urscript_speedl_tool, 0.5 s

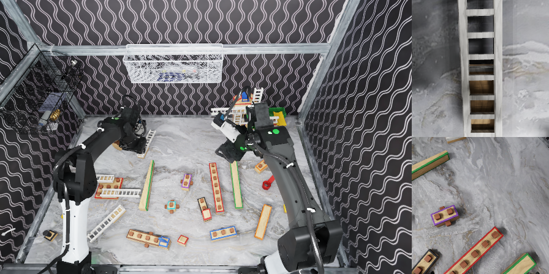R 54 634 461, -56 72 42, 59 -2 81, 70. L -313 858 603, 7 97 24, 97 0 -26, 45. Camera 914, -1 79 62, 100 1 0

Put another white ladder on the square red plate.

speedl(in_tool([0.000, 0.000, 0.000, 0.00, 0.00, 0.00]), a=5) # right
rq_move(67) # right
speedl(in_tool([-0.001, 0.000, 0.023, 0.00, 0.00, 0.00]), a=5) # left
rq_move(134) # left
